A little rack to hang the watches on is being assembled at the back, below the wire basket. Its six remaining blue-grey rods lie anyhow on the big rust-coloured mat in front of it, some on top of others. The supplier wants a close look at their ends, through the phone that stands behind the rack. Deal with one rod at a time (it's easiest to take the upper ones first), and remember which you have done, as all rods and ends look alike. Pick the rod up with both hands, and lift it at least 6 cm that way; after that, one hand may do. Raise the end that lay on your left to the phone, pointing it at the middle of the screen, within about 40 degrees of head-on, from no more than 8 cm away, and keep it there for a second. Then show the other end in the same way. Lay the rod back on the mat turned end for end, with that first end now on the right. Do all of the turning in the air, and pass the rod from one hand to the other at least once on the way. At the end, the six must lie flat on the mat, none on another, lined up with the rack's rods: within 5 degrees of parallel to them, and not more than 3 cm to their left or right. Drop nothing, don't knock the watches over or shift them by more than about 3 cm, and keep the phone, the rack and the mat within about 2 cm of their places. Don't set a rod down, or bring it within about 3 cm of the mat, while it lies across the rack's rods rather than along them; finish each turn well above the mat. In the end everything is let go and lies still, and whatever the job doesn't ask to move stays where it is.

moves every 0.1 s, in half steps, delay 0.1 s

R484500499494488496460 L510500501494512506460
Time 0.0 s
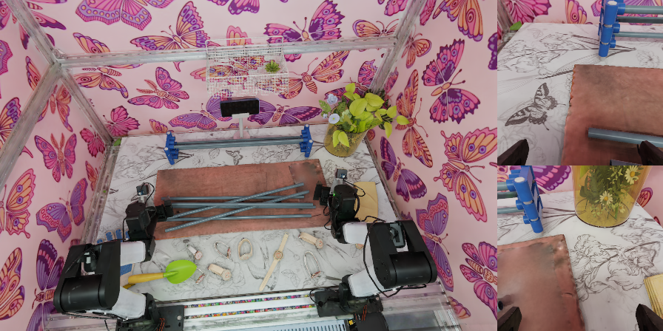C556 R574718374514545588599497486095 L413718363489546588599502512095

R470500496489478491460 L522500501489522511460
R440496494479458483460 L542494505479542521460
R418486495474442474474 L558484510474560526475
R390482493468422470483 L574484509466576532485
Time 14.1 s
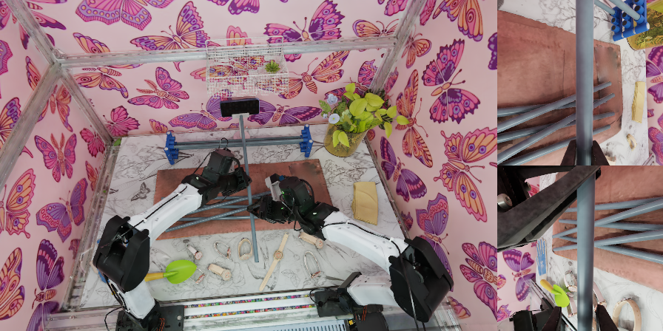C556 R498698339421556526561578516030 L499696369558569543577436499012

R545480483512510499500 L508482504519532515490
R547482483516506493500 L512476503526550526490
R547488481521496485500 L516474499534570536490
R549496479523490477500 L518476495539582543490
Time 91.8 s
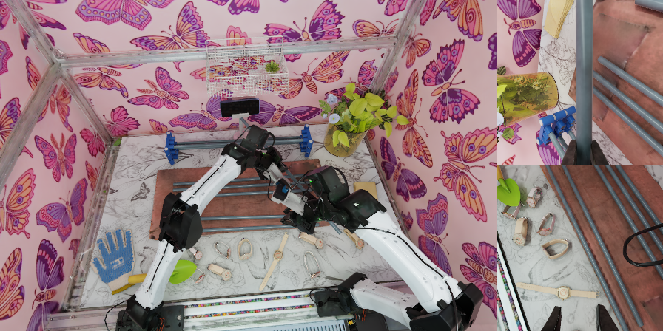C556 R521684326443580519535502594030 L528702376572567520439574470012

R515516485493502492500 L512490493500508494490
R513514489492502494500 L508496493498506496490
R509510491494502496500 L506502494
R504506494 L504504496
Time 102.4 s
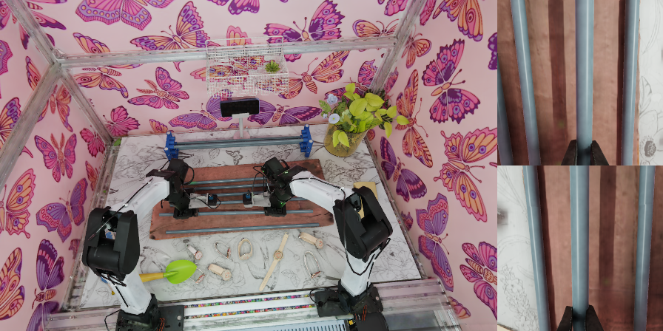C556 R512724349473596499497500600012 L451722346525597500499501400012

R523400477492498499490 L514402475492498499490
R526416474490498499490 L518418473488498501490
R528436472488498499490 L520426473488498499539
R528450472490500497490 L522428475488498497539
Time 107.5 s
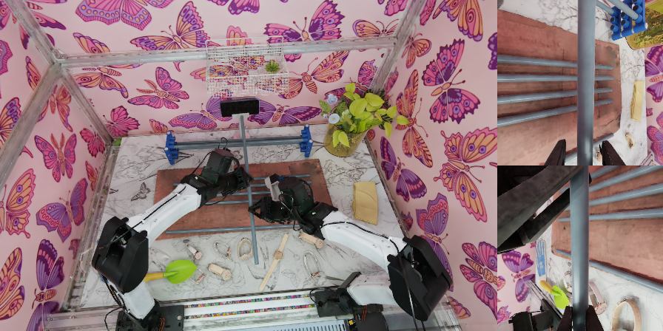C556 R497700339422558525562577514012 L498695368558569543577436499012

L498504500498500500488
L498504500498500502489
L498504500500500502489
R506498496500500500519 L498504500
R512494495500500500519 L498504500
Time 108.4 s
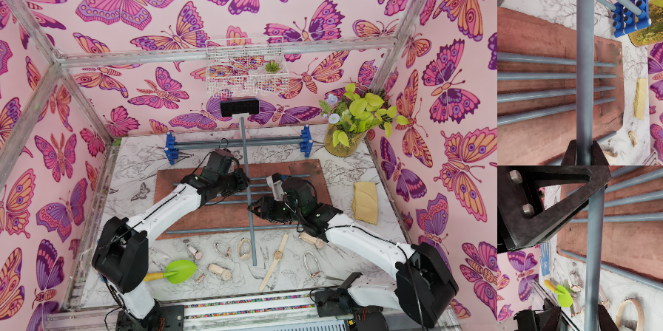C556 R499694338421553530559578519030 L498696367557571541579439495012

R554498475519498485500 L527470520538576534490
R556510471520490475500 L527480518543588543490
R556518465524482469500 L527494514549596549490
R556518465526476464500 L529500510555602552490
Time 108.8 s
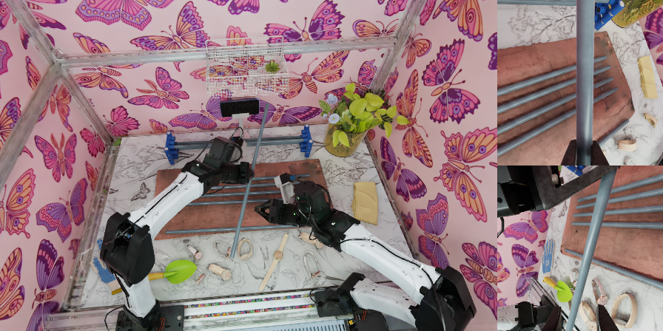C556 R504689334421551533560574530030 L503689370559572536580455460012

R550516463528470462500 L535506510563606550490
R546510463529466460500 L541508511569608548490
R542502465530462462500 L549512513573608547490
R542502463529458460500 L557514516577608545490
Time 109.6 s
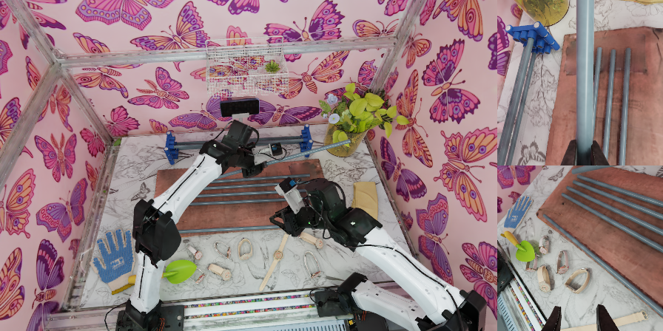C556 R515685326431567527560532574030 L515689375558575532503538407012

R539512478518458461500 L574534507575604523490
R537518480514458461500 L574540501571604516490
R535522484510462465500 L574542497564598508490
R535522488508466466500 L574542495560594502490
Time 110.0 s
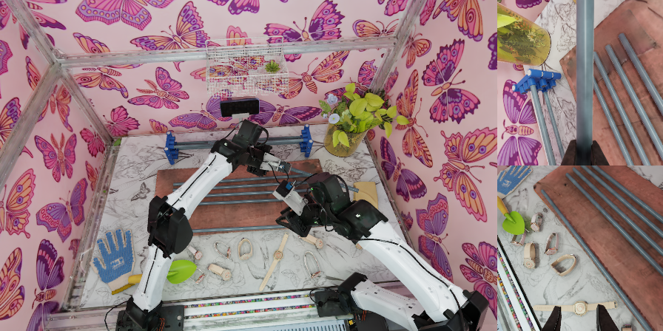C556 R519683326438575523547512588030 L521695376563572528458562434012

R531522488504474472500 L567532492548580495490
R527520490502478476500 L559524490541568491490
R523520489499488484500 L545514489527548490490
R521520491495494488500 L535506490517532491490
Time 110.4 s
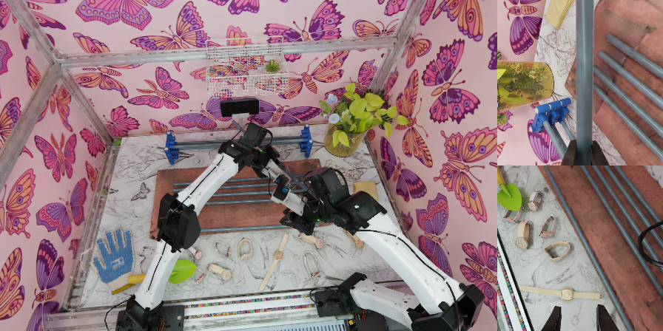C556 R521684326443580519536503593030 L526700377570568521441572464012

R517518489495500492500 L529504492508520493490
R515516491492502494500 L524506494504514492490
R512514493492502494500 L522512493500512494490
R512514493492504494500 L522514493498510494490
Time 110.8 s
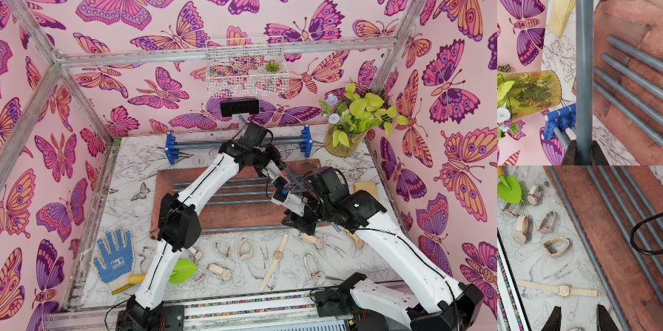C556 R522685325444581518534502594030 L527699377572566520440574471012

R510514493492504496500 L518514493498508496490
R508510497494504498500 L512510495498504498490
R504508498 L506500496
R502506496 L502496500
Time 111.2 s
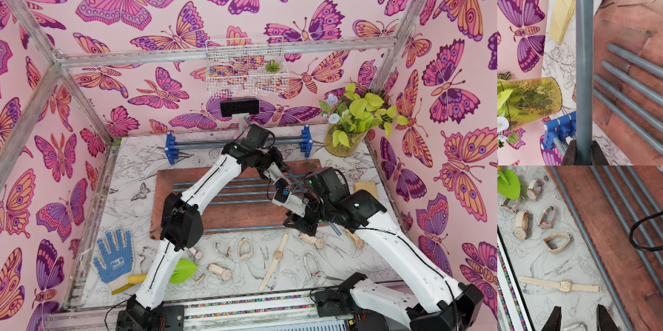C556 R523685325445582517535504594030 L529701376574565517440575472012

R500506496 L500496502
R500506498
R500504498
R500504498
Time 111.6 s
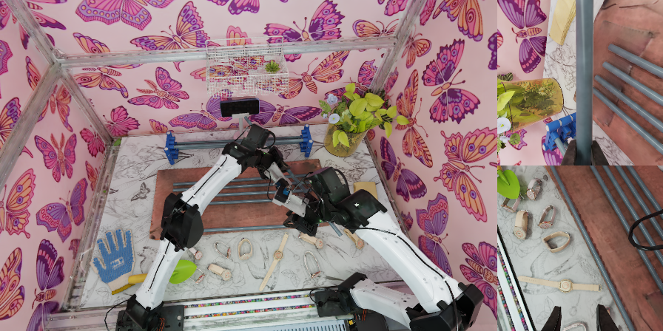C556 R523686325445582517536504593030 L530701376574565517440575472012

R500504498
hold
hold
hold
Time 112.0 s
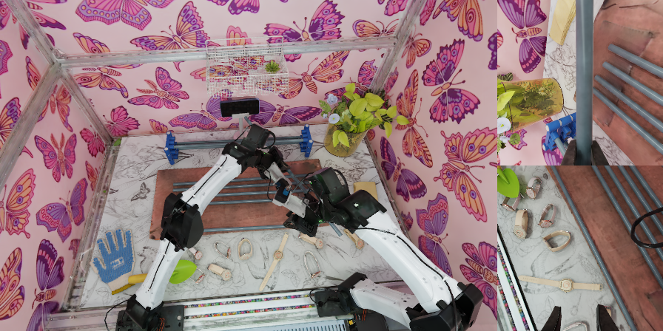C556 R523686325446582517536505593030 L530701376574565517440575472012

hold
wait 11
R504498500 L484502493494490508490
R508498499502502498500 L469506484487480513490
R514496499502506498500 L440516466474462524490
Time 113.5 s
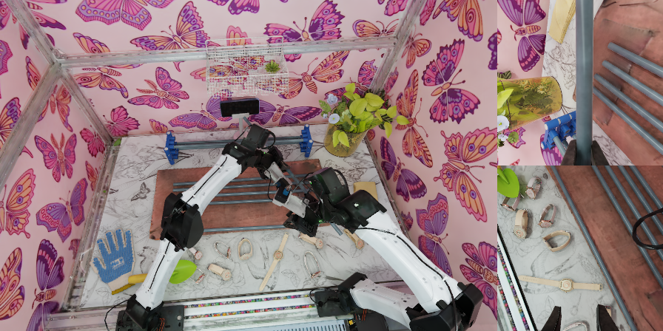C556 R523686325446582517536505593030 L528703376572567518440573468012

R522494497502508498500 L419516449468446530490
R530496500500512496500 L402516434460432532490
R534502502498516494500 L392522427454422529490
R534504506497516492500 L385548421444416527490
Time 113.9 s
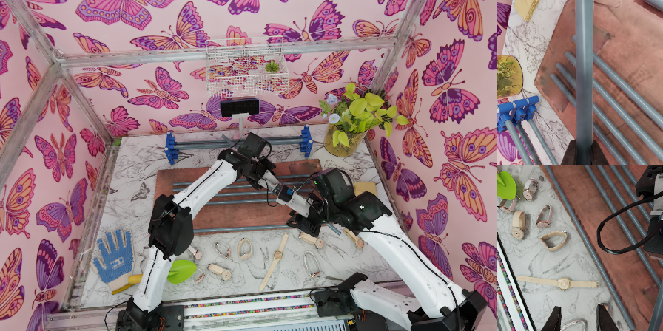C556 R526685325446582521540503592030 L515707365554582521442553438012

R536506508497518492500 L381572416438410522490
R537504514497520492500 L383590413435410518490
R535502516499520492500 L389594413435410514490
R535500520499520492500 L406582428443418508490
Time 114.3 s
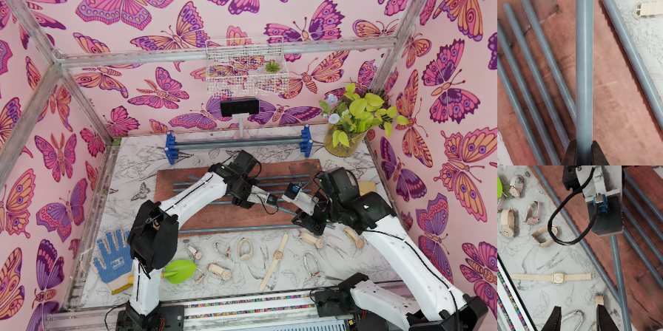C556 R530686327450583524547503588030 L501718351537592512465525410012

R533498522498520494500 L419574443454424505490
R532498526498520494500 L452558471472448500490
R532496528498520494500 L479548489486470497490
R530496530499520492500 L498528502496486494490
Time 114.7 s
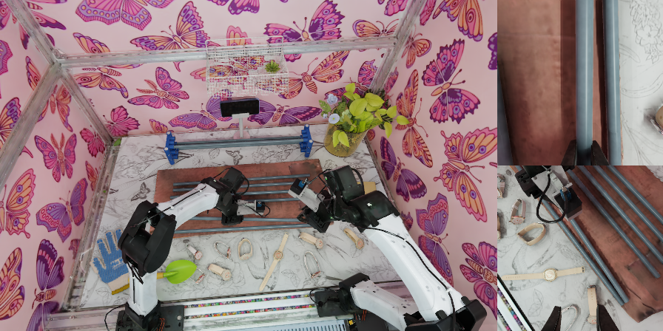C556 R536687330455585527556503583030 L490731342528596501499501400012

R530492532501522492500 L502522504498494494490
R530492532501522492500 L498520498
R532492534500522494500 L494518494
R532492536500522494500 L493520490494498500490
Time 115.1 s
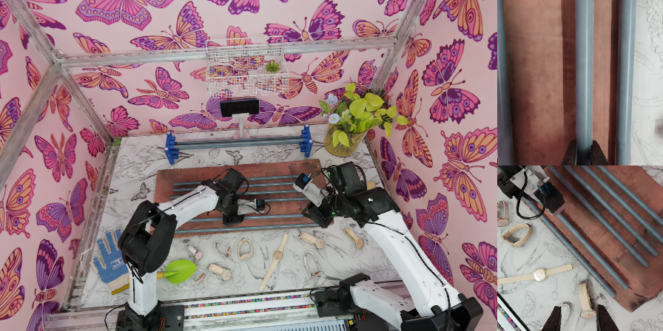C556 R540687334461587531564502576030 L492731344531595504502504400012

R532492536500522494500 L491520487492500501490
R532492536500520494500 L491520487492500501514
R532490536502520494500 L491518487492500501514
R532490536502520494500 L491508487494500502512
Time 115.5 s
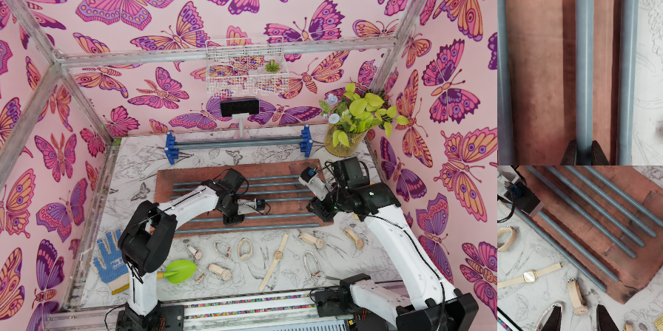C556 R545688339466588533572502569030 L492731343531595504502503400025

R530490536502520494500 L491496489494500502500
R530490538502522494500 L493458492
R530490540504522492500 L494424494
R532490540504522492500 L466400504502486502505
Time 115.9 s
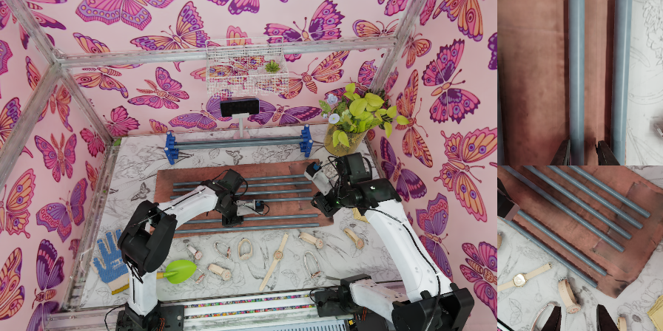C556 R549688342471589534578501562030 L490731342530596500503499400025

R531488542504522494500 L435386512506472500505
R531486542504520494500 L389394513508454502500
R531486542504520494500 L361412515508442506500
R530488540506518494500 L343440508507434510500
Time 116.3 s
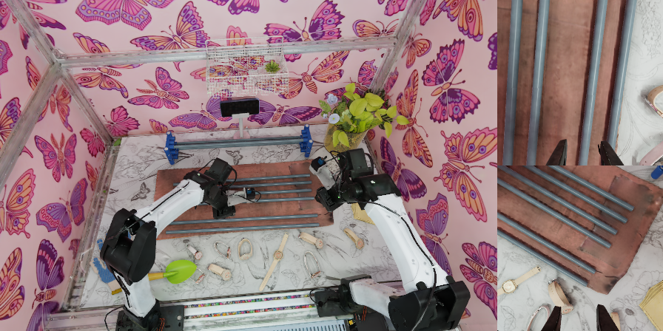C556 R553689346477590536584499555030 L479715346531594510522504402029

R528488538506518494500 L341454510507430510500
R526488536506518494500 L349462511509432511500
R524486536506516494500 L357462513511434509500
R522486533506514496500 L385468511511446509500
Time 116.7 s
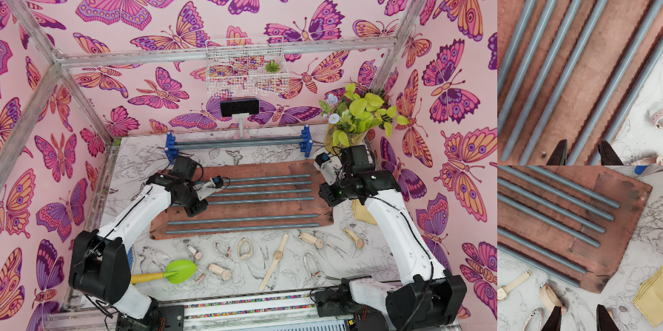C556 R556689349481591537587498549030 L458710348523595521551507414029

R518486529504512496500 L407474508510456507500
R513486523504508496500 L445480507508474506500
R509486519506506496500 L470484504506486506500
R507488514506504498500 L486486503506494504500
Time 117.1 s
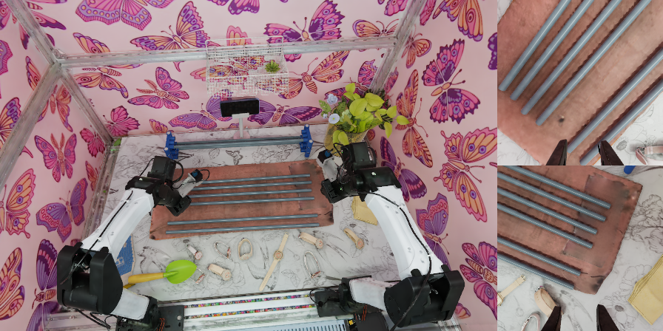C556 R558689352483591538589497546030 L445707350517595528568510427029

R507488514506504498500 L490488501506496504500
R505488514504504498500 L492486501506496504500
R505488512 L492486501506496504500
R503492510 L492488501506498504500
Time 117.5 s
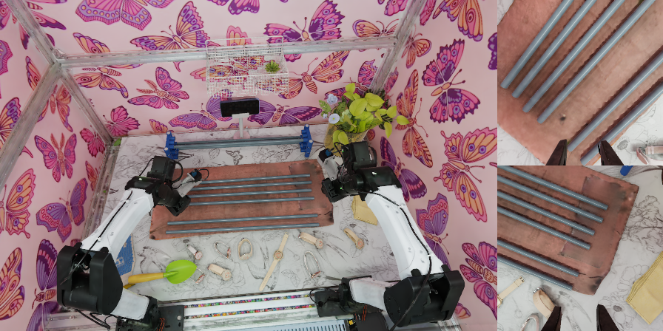C556 R558688352484591539589496545030 L445707350515595528569510428029

R502498504 L496490500
hold
hold
hold
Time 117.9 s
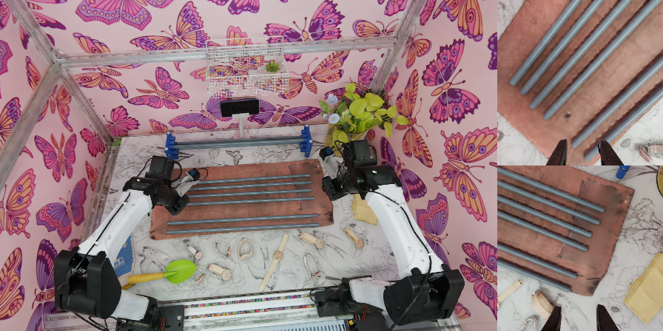C556 R558687353485590540590495544030 L444706351514594531569513429029

hold
hold
hold
hold
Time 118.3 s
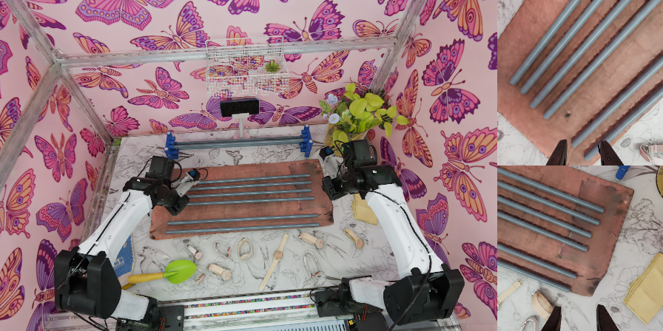C556 R558687353485590540590495544030 L444706350513594531569513429029

hold
hold
hold
hold
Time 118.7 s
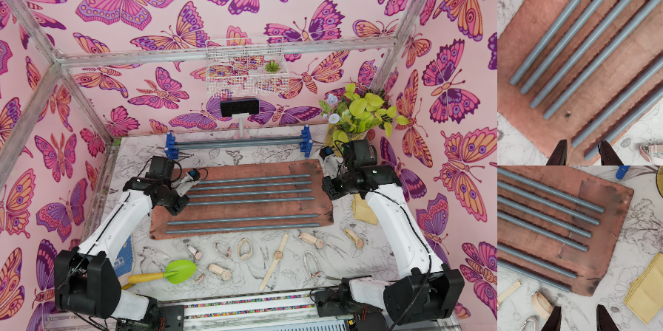C556 R558687353485590540590495544030 L444706350513594531569513429029

hold
hold
hold
hold
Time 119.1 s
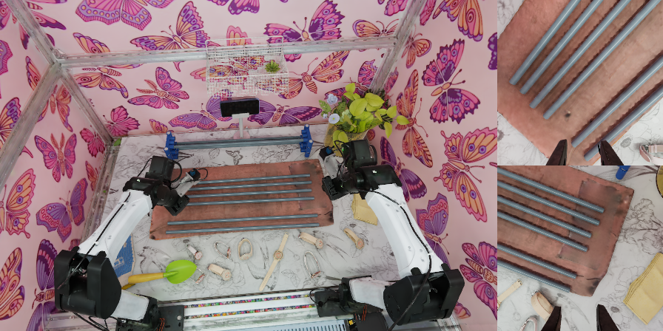C556 R558687353485590540590495544030 L444706350513594531569513429029

done
